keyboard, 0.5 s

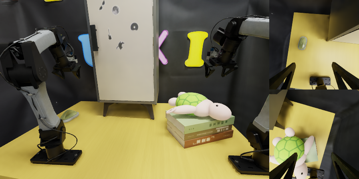R 421 121 662, -4 89 46, 100 1 8, 88. L -378 101 730, 3 87 49, 99 2 -10, 92. Camera 414, -1 26 97, 100 5 0

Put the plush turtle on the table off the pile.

R> a55 f16 w17 k2 q6 x1
